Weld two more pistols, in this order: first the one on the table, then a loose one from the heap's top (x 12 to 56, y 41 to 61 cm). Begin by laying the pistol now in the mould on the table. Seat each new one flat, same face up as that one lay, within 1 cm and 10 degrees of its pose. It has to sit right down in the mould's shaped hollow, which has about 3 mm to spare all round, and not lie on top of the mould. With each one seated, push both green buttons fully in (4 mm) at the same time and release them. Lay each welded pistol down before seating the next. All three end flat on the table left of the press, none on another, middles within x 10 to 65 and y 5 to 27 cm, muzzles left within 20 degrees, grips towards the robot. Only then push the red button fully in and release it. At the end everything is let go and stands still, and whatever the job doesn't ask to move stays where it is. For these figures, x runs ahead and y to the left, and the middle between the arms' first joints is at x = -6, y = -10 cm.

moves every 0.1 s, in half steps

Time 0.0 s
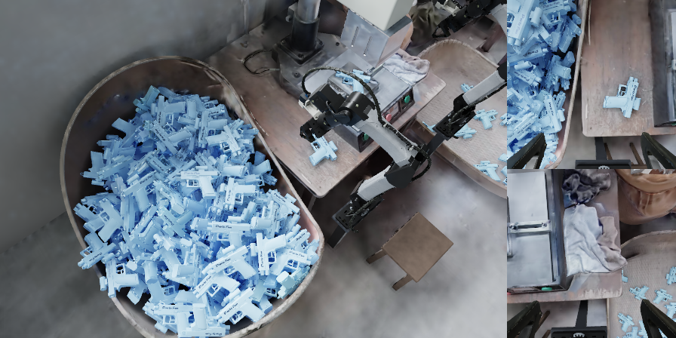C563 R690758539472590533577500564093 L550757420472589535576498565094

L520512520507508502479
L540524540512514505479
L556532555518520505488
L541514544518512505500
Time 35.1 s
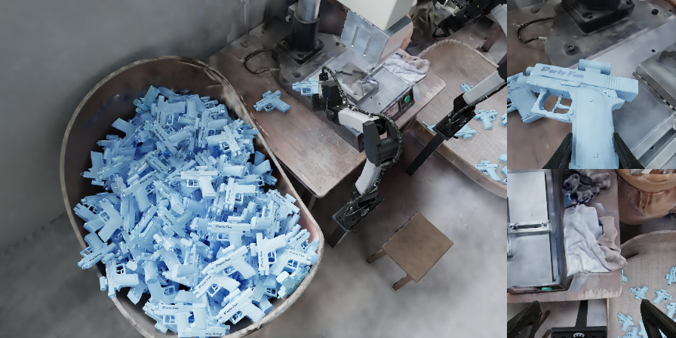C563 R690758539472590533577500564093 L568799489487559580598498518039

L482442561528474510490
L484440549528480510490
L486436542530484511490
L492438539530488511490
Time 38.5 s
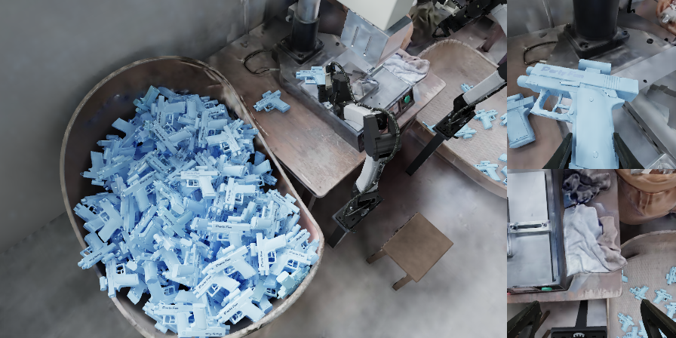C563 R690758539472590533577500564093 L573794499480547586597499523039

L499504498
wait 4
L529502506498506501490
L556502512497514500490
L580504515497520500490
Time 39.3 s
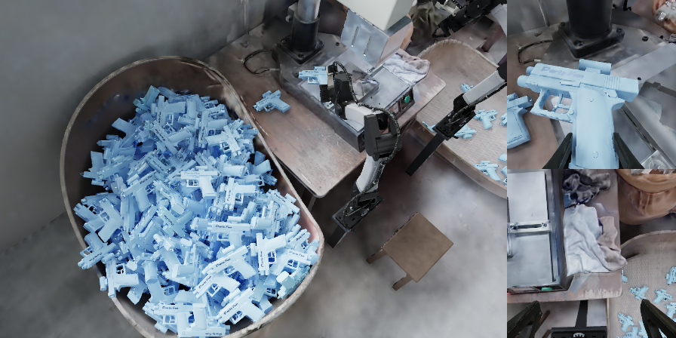C563 R690758539472590533577500564093 L577795500483549586598499520039

L591502516497524500490
L591498513500524500490
L589496510500522500490
L562494507501516502490
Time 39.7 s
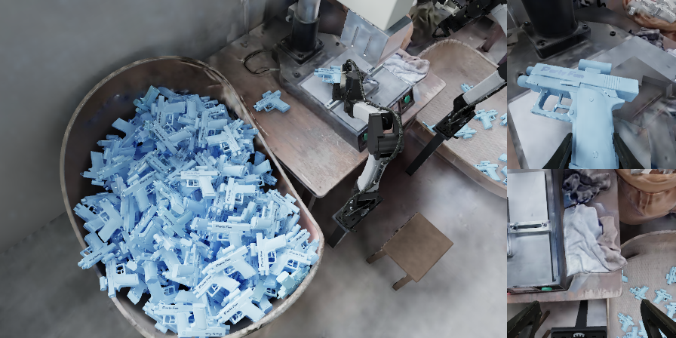C563 R690758539472590533577500564093 L592795502495550587600498507039

L561496506501514502490
L559494504501514502490
L555494505501512502490
L554496504501512502490
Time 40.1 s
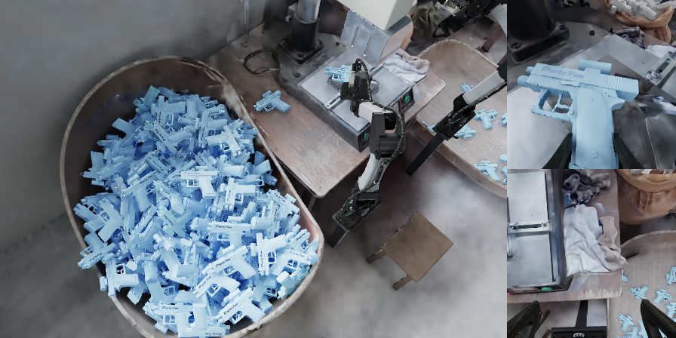C563 R690758539472590533577500564093 L602795502501550587600498499039

L544494504501510502490
L535494504501508502490
L528494505501506502490
L520494504
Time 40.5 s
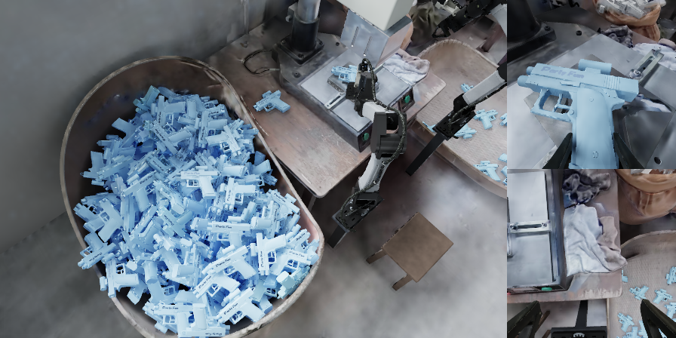C563 R690758539472590533577500564093 L608795502505550587600498495039

L517494504501504502490
L515496502
L517496504501504502490
L520496504
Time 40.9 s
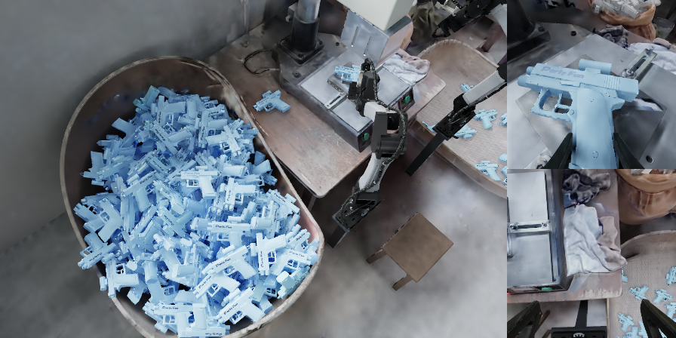C563 R690758539472590533577500564093 L611795502507550587600498493039

L518496503501504502490
L512496505
L507496505
L501496504
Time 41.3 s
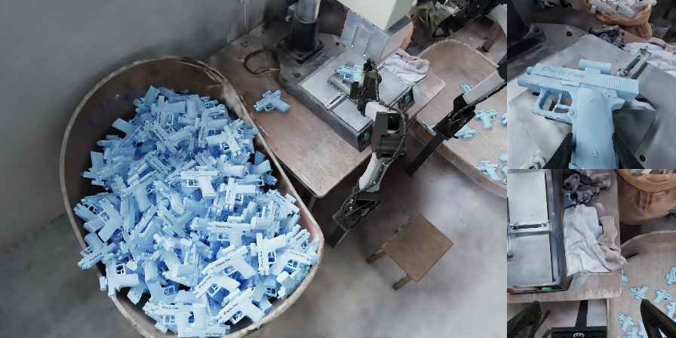C563 R690758539472590533577500564093 L612795502508550586600498491039

L501496504
L501496504
L501496504
L501498504
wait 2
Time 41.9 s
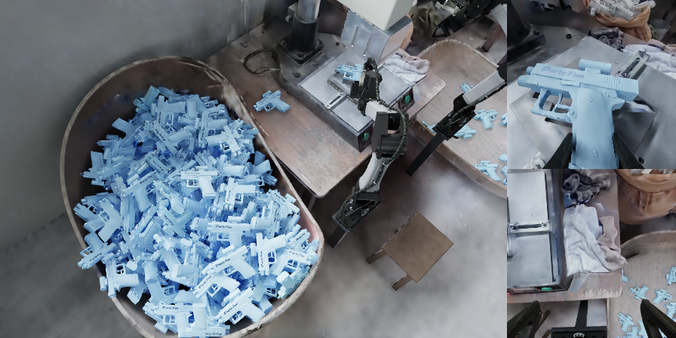C563 R690758539472590533577500564093 L613794502509549587600499491039

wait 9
L500514500497500500490
L500522500494500500490
L500528500494500500490
L500528500494500500490
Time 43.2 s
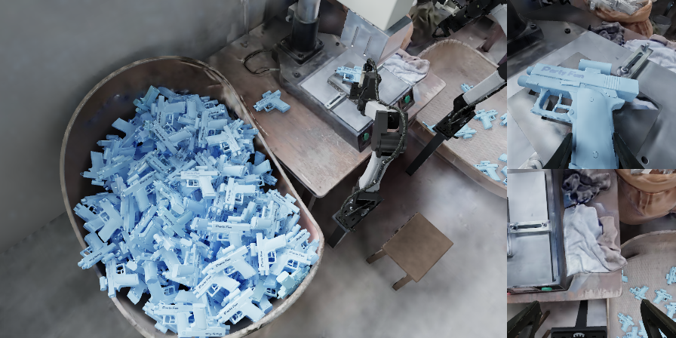C563 R690758539472590533577500564093 L613797503508551586600499491039

L500524500494500500490
L500520500
L500520500496500501490
L500518500
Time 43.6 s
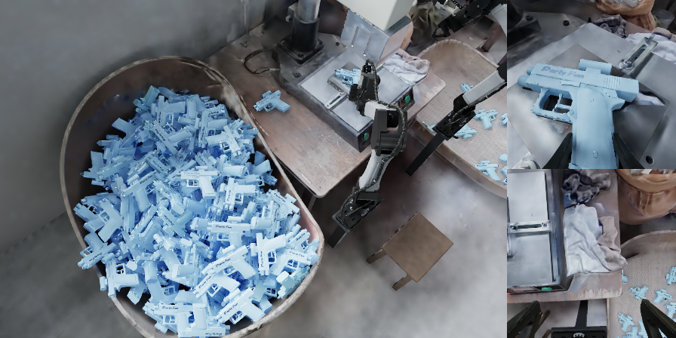C563 R690758539472590533577500564093 L613801503508553584600499491039

L500516500497500500490
L500510500
L500506500
L499506498
L499506498
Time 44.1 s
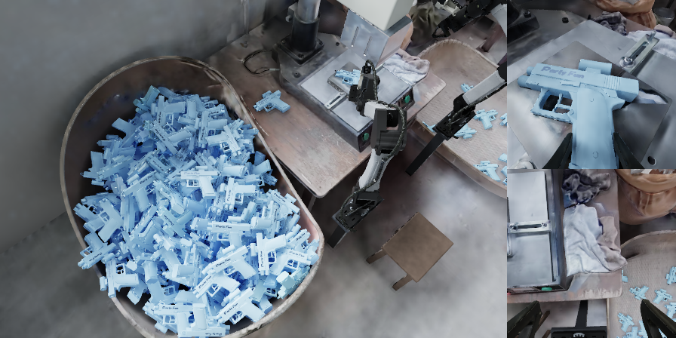C563 R690758539472590533577500564093 L613802503508554584600499491039

L499504498
L499506498
L499506498
L499506498
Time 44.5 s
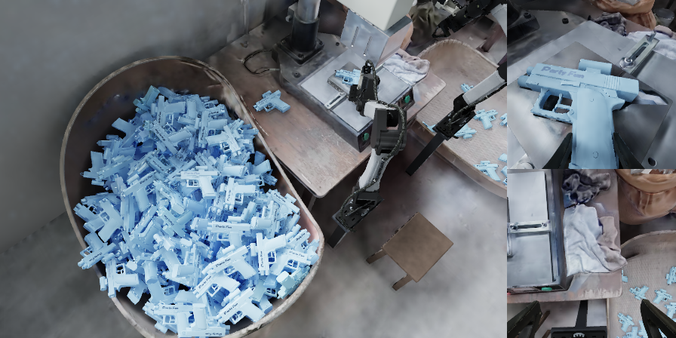C563 R690758539472590533577500564093 L613802503508553584600499491039

L497506497
L497506497
L499504496
L500504497
L500506497
L500504497
L500504497
L500504497
L500504497
L500504497
L500504497
L500504497
L500504497
L499504498
L500504497
L500504497
L500504497
L497504497497500500532
L499504498497500500532
L500504497497500500528
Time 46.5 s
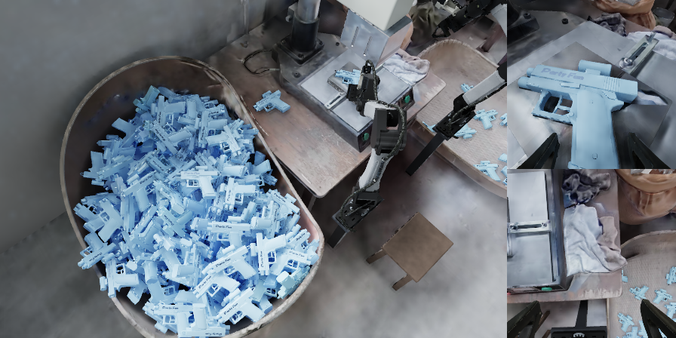C563 R690758539472590533577500564093 L613802503509553584600499491069

L500504497
L500504497
L500504497
L500504497
R496522480503496503460 L499486493503498500500
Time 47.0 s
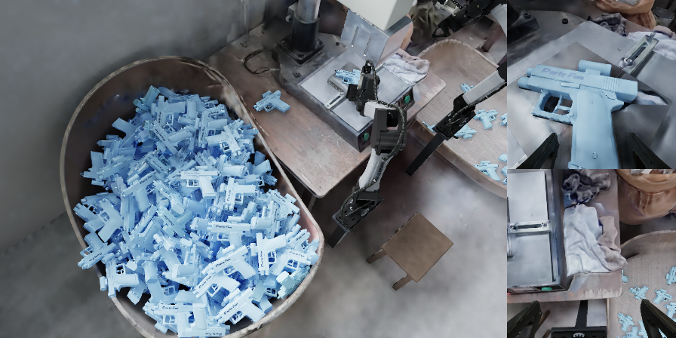C563 R690759539472590533577500564085 L613802503509553584600499491070

R490544461504494505460 L498470489506498500500
R487560445505490506460 L500454484510500499500
R481552448512490511460 L496454459510500499500
R480550456513492512460 L494452436511500498500
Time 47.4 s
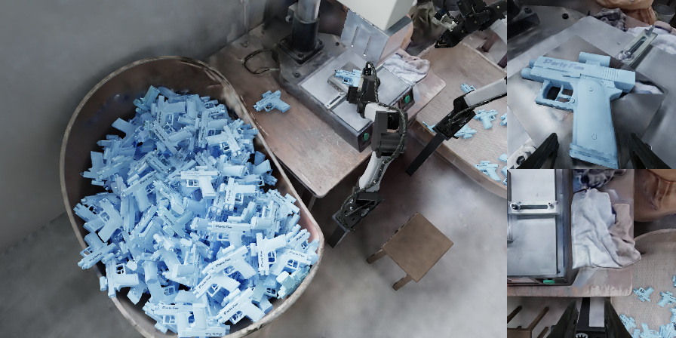C563 R689770528469590531573501569018 L613802498508555583600499491070

R479552460513494512473 L494452423514500498500
R482530479512498511491 L496450450516500500500
R482532479512498511500 L497452454517500498500
R480536477512498511500 L495458449516500500500
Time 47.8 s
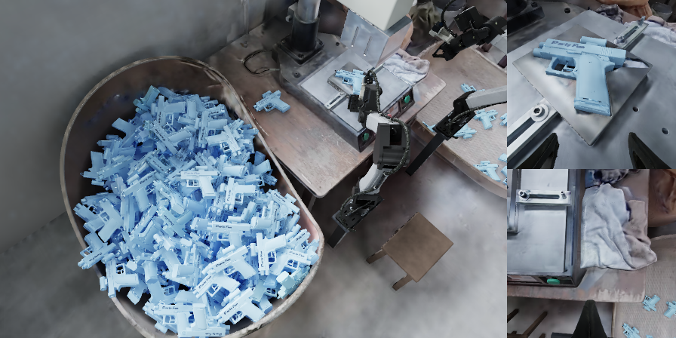C563 R687778521464588533569501572000 L612800486508556583600499491070

R480554462511494509500 L495464427514500498500
R486534475509498508500 L498456452516500500500
R486532478509500511500 L505462454514496498460
R483536475511500512500 L511478448510490499460
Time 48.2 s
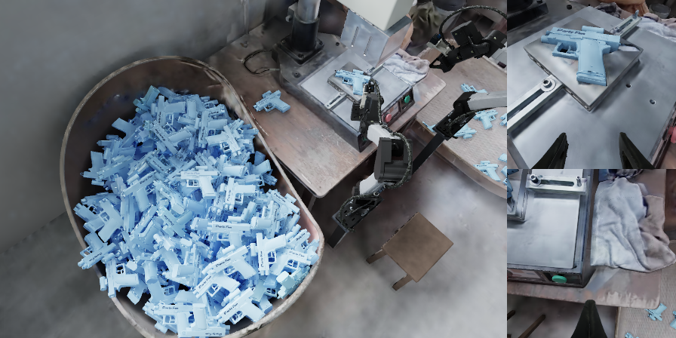C563 R685785514459585533565502576000 L611799475508555583600499491041

R481554460509496511500 L515492429507486499460
R486538475507500508500 L510484451509488498469
R484532479509502511500 L511488461507482499478
R483536478511502512500 L518500460504476499500
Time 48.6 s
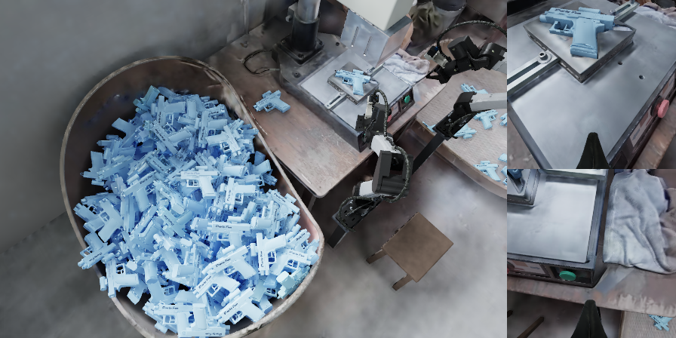C563 R683793507455583533561502579000 L615802464504557582600499495000

R483556462509498511500 L526514445502470499500
R487536476509504511500 L514504458503474497500
R486532481511506512500 L505500464504468499500
R483534480512508514500 L508504461503464497500
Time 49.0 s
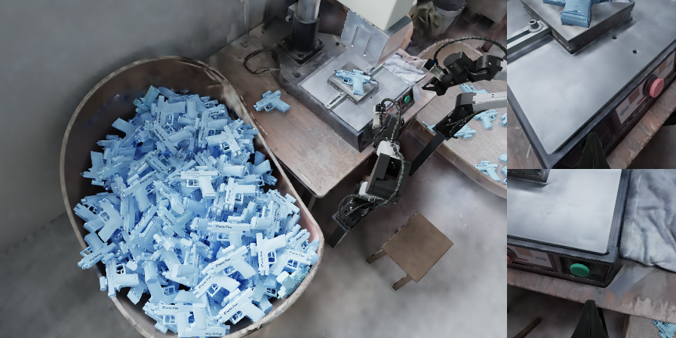C563 R682802499451581532556501583000 L621807455497561579600501504000

R484546469511504512500 L522512449503464497500
R487532482508508512500 L510508460505468496500
R483526502506512513500 L493516471505466496500
R478524514508512515500 L486522481503466497500
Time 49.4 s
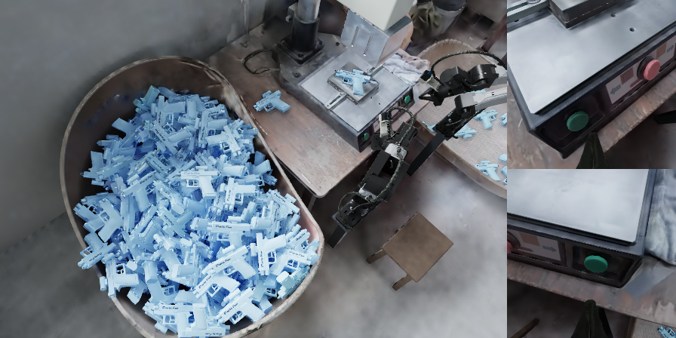C563 R680810494449580532553500584000 L625811448488563576599502514000

R476528513506510513500 L491528484503472497500
R477522510506506510500 L495520488506478498500
R474512512506504510500 L489510502507482496500
R476510515505504509500 L488502513510486496500
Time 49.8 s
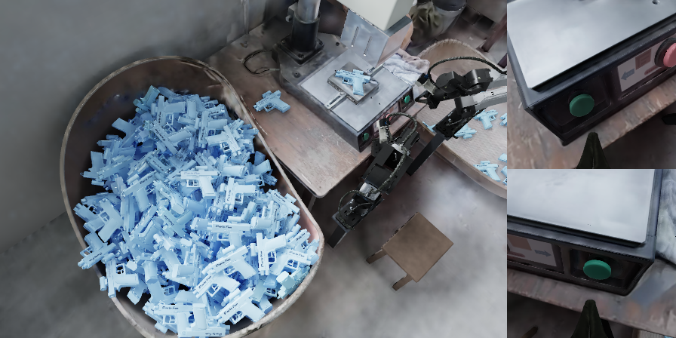C563 R678815495448578534555500584000 L625817445481566573598504522000

R478508517504504507500 L487500519510490496500
R480508517505502506500 L490498522512492495500
R481508514504500505500 L490494525513494494500
R484510512 L494492527513496494500
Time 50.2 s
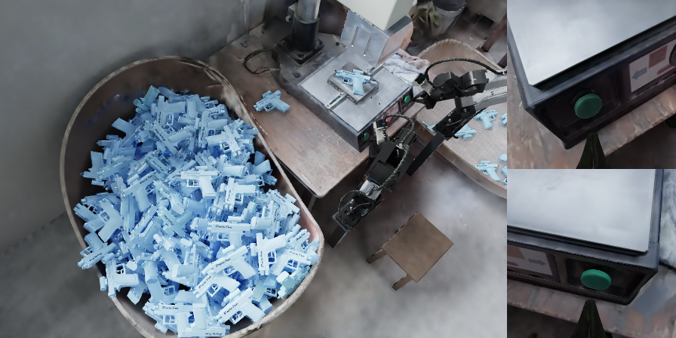C563 R676817497448577536556500583000 L622820445479566572597504525000

R485508510 L497492524512498495500
R487504506 L503490521512500495500
R490500504 L506486519510502496500
R491500502 L506484516510502496500
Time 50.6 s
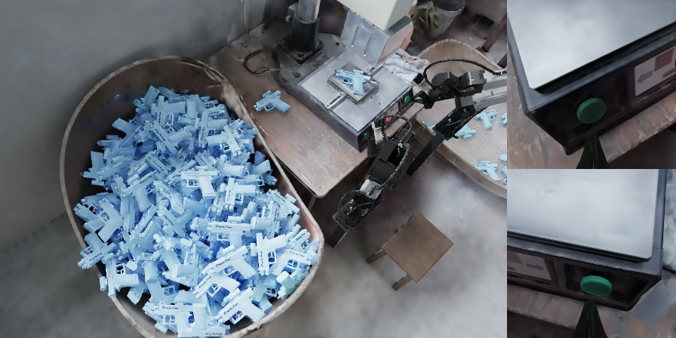C563 R675817497447577536556500583000 L622821446478565573597503526000

R494500502 L506484516510502496500
R497502503 L506486516509500495500
L505486514509500495500
L505488512507500496500
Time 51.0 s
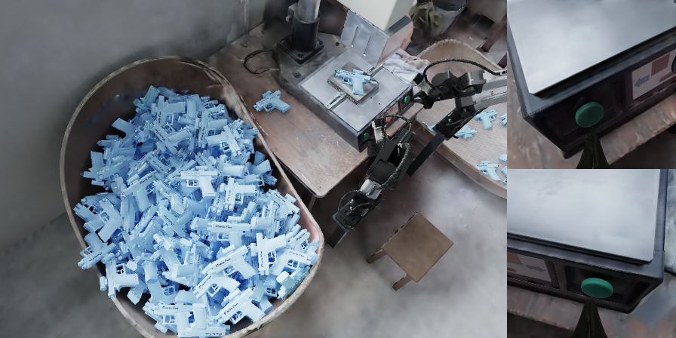C563 R675817498446576536556500583000 L622820448479564574597502526000

L505490509
L502494506
L501496502
hold
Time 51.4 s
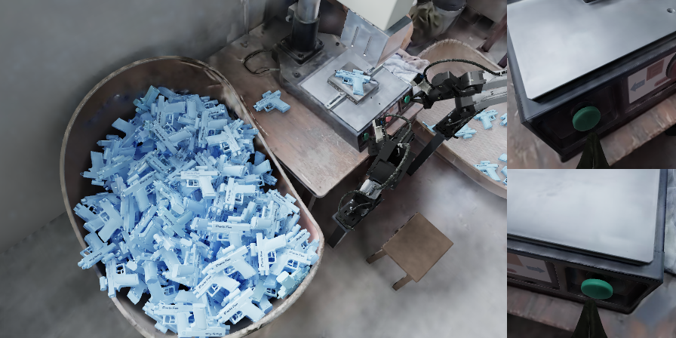C563 R675817498446576536556500583000 L622819448480563575597501525000

hold
hold
R498504504 L495502507
R498508507 L491506511
R498510510 L489510515
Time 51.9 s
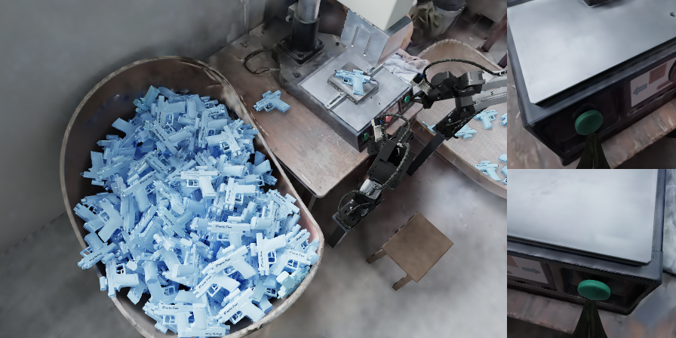C563 R675818499447576536557500583000 L621819450479562576596500526000

R497506505 L495510510
R493504504 L498512507
R490502504 L495510507
R490504504 L494512508
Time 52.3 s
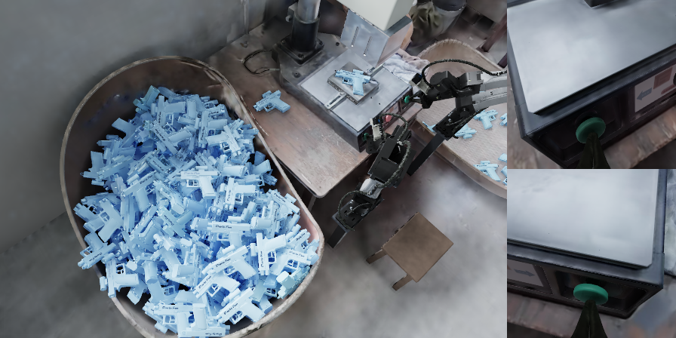C563 R675819500447577536556500583000 L620820451479562576597500526000

R490502504 L494514505
R490502504 L495512504
R491502505 L493512504
R491500502 L494510502
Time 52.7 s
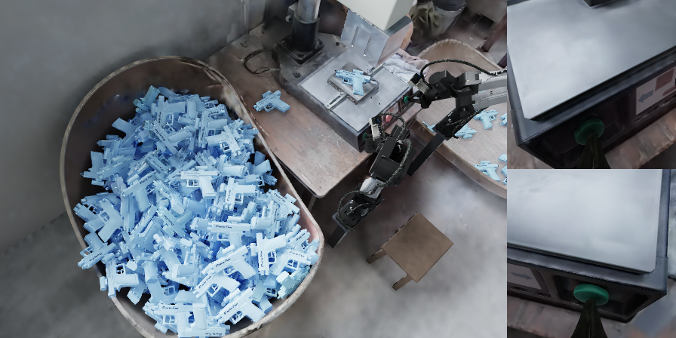C563 R674820500447577536556500583000 L620820452481562576597499525000

R493498501 L494510500
R494498502 L493510498
R494498502 L492510499
R494498502 L492510499
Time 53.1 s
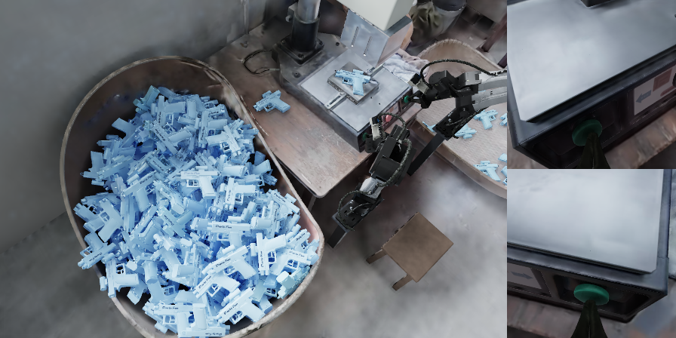C563 R674820500447577536556500583000 L621820452482562576597499524000

R494498502 L492510497
R494498502 L489508496
R494498502 L489508496
R494498502 L489508496
R505488490 L503494479
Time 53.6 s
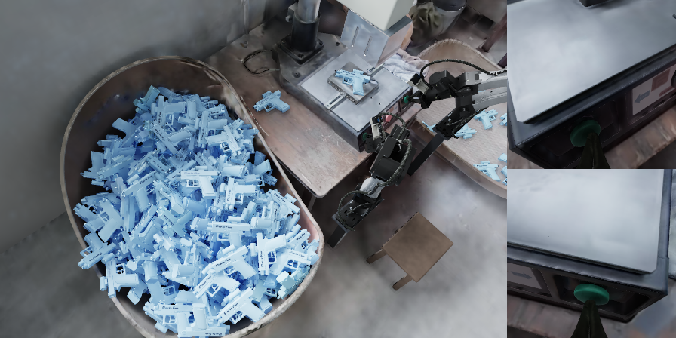C563 R674820500447577536556500583000 L621820452482562577597499524000

R517478477 L520480462
R528470471 L518450463497496503540
R535468470 L512420477500494503540
R534472481500510497500 L499414493501492502540
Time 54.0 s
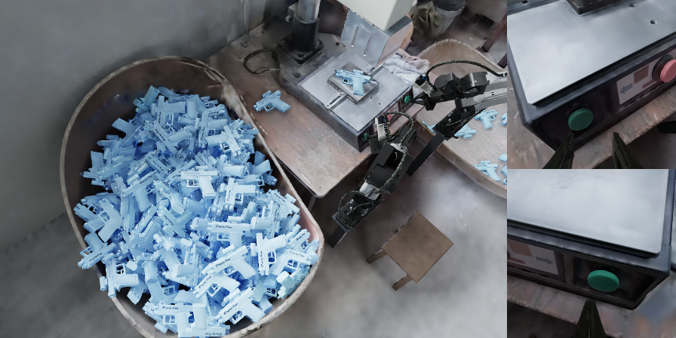C563 R676817494443575533552502585000 L624813449483562577597498523042

R529482493499512496500 L487418506501498504533
R521488503500512497500 L476432515500502506526
R512486508502510499500 L476430527501508507510
R505484506503506503500 L480438550507518505500
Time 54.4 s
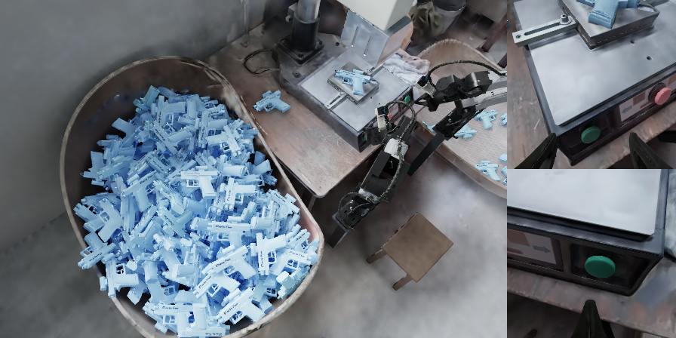C563 R679817494447577534555501584000 L620802453480560578597499525071

R501482504503506503500 L486448566514528504500
R500482506503504503500 L489458579518534503500
R498484504 L498458589523540502500
R500490503 L505462594525542502500
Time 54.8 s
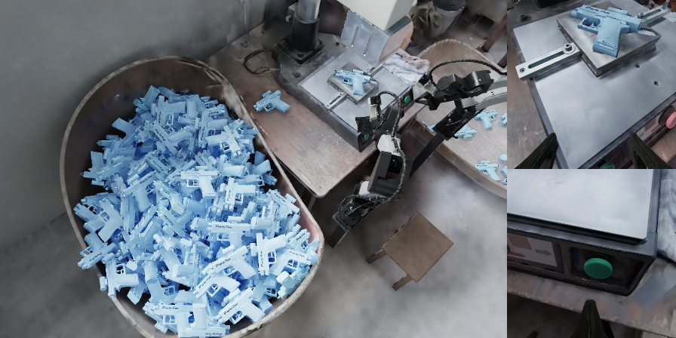C563 R679815494446576536556501583000 L613800463486556581599500517071

R501496502 L509458596527542500500
L516450600528540499500
L520442608530538498500
L522438595530532498500
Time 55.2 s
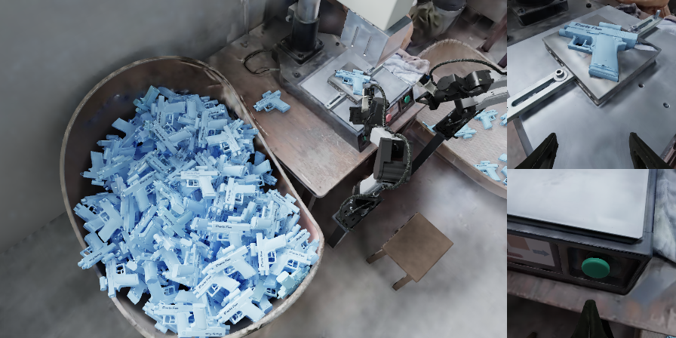C563 R679815494447576536557500582000 L610800476496552585600501504071

L523442594527528498500
L524448591524524497500
L523454575520518499500
L522458568517514498500
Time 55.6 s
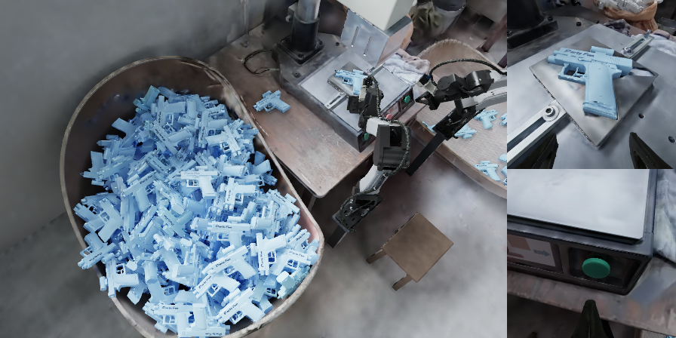C563 R679815494447576536556500583000 L610798488503547588600500497071

L523462560514510498500
L520464562513508497500
L517468546511506498500
L516470539510506496500
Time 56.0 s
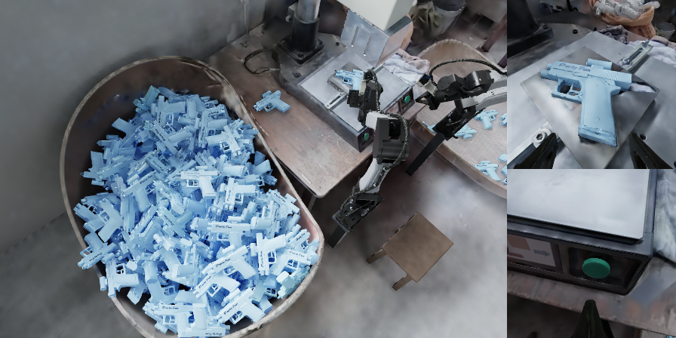C563 R679815494447576536556500583000 L611797495504545589600500495071

L516472537509506498500
L514472538509506498500
L515474535509506498500
L514476531509506498500
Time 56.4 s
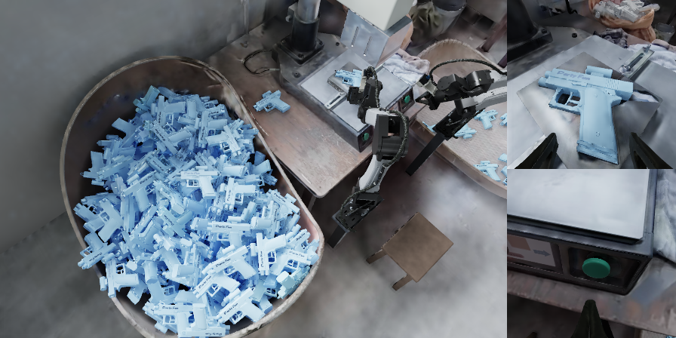C563 R679815494447576536556500583000 L612797499504545589600500495071

L515476529509506498500
L515476532509506498500
L515474529509506498500
L515472524509504498500
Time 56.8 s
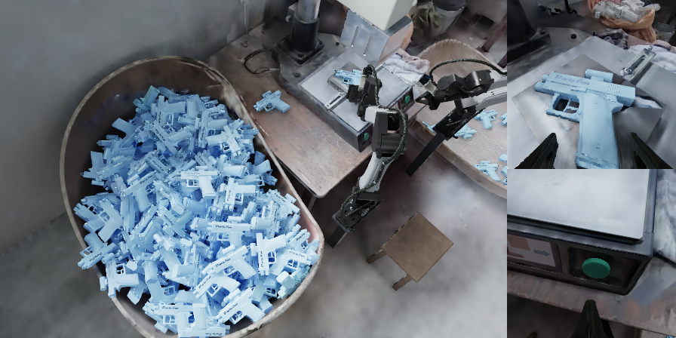C563 R679815494447576536556500583000 L612797501505545589600501494071

L514474517509504498500
L513474515507504496500
L512474514507504496500
L513474512507504496500
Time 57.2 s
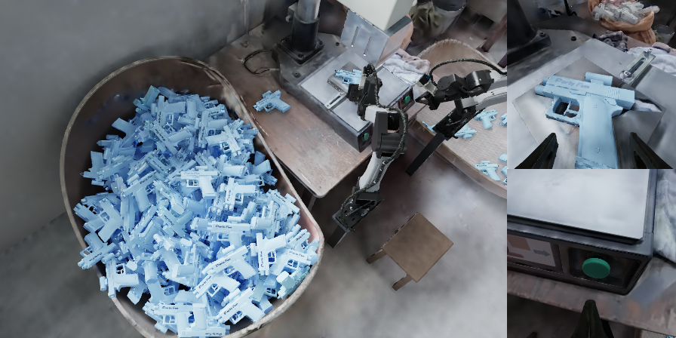C563 R679815494447576536556500583000 L612796502505544590600500494071

L512480511506504498500
L511488506
L508494503
L507496502
